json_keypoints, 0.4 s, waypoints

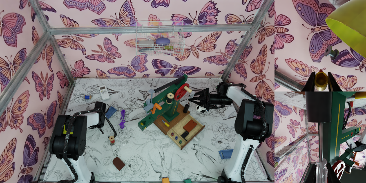R 413 -212 188, 17 98 -13, -99 17 1, 17. L 311 448 127, 10 99 -14, -77 -1 -64, 23. Camera -108 70 880, 64 1 -77, 0 -100 -2
{"right": {"points": [392.8, -329.2, 203.5, 431.0, -215.0, 187.8, 394.6, -208.8, 188.1]}, "left": {"points": [299.1, 329.9, 143.3, 294.2, 447.8, 112.9, 327.2, 448.5, 140.4]}}

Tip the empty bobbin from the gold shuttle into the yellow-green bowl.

{"right": {"points": [393.6, -328.7, 203.7, 424.7, -213.5, 186.9, 402.9, -209.8, 186.9]}, "left": {"points": [297.2, 329.9, 142.8, 292.7, 449.7, 126.2, 324.6, 446.6, 125.9]}}
